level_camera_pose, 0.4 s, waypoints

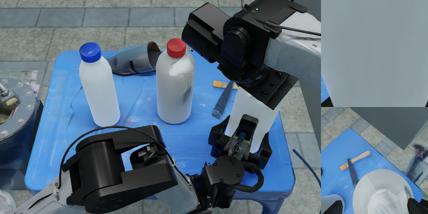R 188 486 415, 43 76 49, 70 7 -71, 81. L 189 645 399, 45 1 89, 89 0 -45, 87. Camera 722, -1 81 58, 100 1 0
R547622354543576549570507429081 L547661350545501589589500455087

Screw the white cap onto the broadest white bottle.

R549621353526574562592501460082 L547661350545501589589501455047
